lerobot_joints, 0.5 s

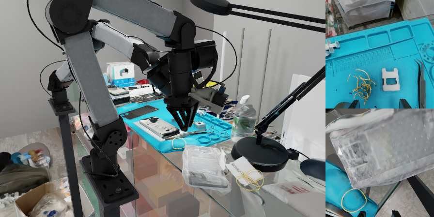R joints -2 76 54 -64 7 56, 221 -338 103, 7 -12 -99, -85 -52 1, 27. L joints -61 140 119 -35 -31 -38, 361 -168 72, 67 -17 -72, -24 -97 0, 42. Camera -141 -825 371, 48 81 -34, 86 -51 0
{"right_j1.pos": -2.2, "right_j2.pos": 75.7, "right_j3.pos": 53.9, "right_j4.pos": -64.2, "right_j5.pos": 6.6, "right_j6.pos": 56.3, "right_grip.pos": 29, "left_j1.pos": -61.1, "left_j2.pos": 140.4, "left_j3.pos": 118.6, "left_j4.pos": -35.1, "left_j5.pos": -30.6, "left_j6.pos": -38.2, "left_grip.pos": 46}

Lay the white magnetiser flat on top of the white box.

{"right_j1.pos": -2.2, "right_j2.pos": 75.7, "right_j3.pos": 53.9, "right_j4.pos": -64.2, "right_j5.pos": 6.6, "right_j6.pos": 56.3, "right_grip.pos": 30, "left_j1.pos": -61.8, "left_j2.pos": 146.3, "left_j3.pos": 125.1, "left_j4.pos": -35.9, "left_j5.pos": -32.5, "left_j6.pos": -38.3, "left_grip.pos": 46}
